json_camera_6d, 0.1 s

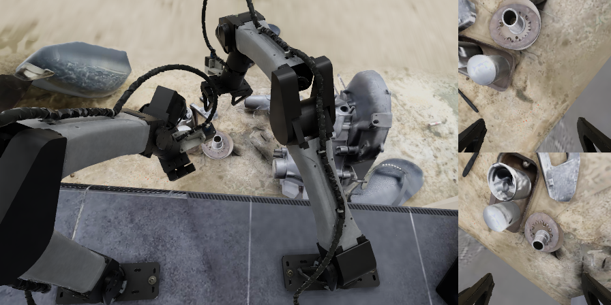R -24 -138 741, -31 55 78, 81 -27 52, 92. L -128 8 674, 12 20 97, 43 87 -23, 93. Camera 776, 3 -41 -91
{"right": {"position": [-0.024, -0.138, 0.741], "rotation": [-0.495, -0.790, 0.361, 0.812, -0.272, 0.516], "gripper": 0.092}, "left": {"position": [-0.128, 0.008, 0.674], "rotation": [0.895, -0.445, -0.017, 0.430, 0.873, -0.231], "gripper": 0.093}}

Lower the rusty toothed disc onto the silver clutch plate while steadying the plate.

{"done": true}
